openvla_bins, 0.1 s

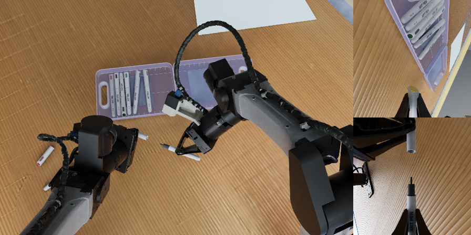R 11 74 753, -66 56 50, 34 -37 86, 11. L -102 40 776, 32 -34 89, 25 -87 -42, 12. Camera 798, 0 -39 -92

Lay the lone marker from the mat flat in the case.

128 128 128 128 128 128 0 130 128 128 128 128 129 0
